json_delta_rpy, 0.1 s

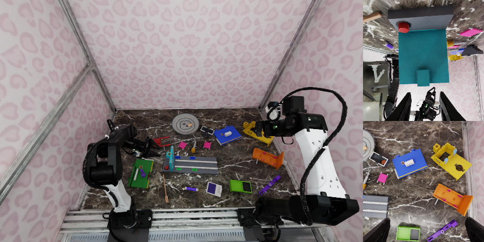R 301 -335 292, 51 0 -86, 0 -100 0, 95. L 287 181 138, -6 -86 -50, 100 -7 2, 40. Camera -140 64 874, 66 -1 -75, -2 -100 0

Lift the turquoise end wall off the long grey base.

{"left": {"position": {"x": 0.3, "y": 0.0, "z": 0.3}, "rotation": {"roll": 0.2, "pitch": 0.1, "yaw": 0.0}}}
